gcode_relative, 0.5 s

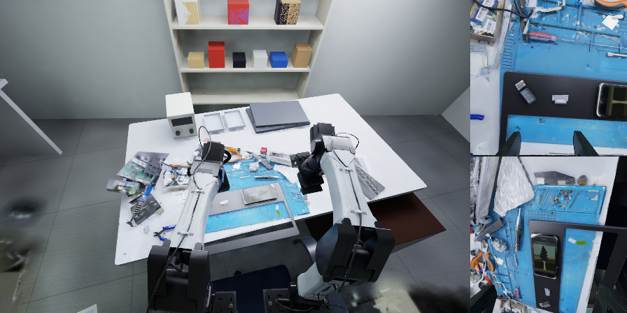R 346 -189 195, 25 7 -96, -95 -17 -26, 91. L 343 115 155, 36 3 -93, 26 -96 7, 49. Camera -42 64 806, 63 -4 -78, -4 -100 2

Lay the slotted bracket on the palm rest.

T1 G91 G1 X0.0 Y0.0 Z0.0 A0.0 B0.0 C0.0 S92.2
T2 G91 G1 X-0.1 Y0.1 Z-0.8 A0.0 B0.1 C0.1 S49.8
